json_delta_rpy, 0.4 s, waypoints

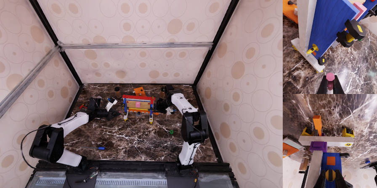R 363 -157 123, 9 53 -84, -99 11 -4, 14. L 323 110 137, 30 -80 -52, -75 -53 39, 11. Camera -121 -72 885, 64 2 -77, 2 -100 -1

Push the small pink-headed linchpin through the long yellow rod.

{"right": {"position": {"x": -0.1, "y": 0.0, "z": 0.1}, "rotation": {"roll": 0.1, "pitch": 0.0, "yaw": 0.0}, "grip": 0.13}, "left": {"position": {"x": 37.3, "y": -18.0, "z": 34.2}, "rotation": {"roll": -8.6, "pitch": -20.0, "yaw": -13.9}, "grip": 0.00}}
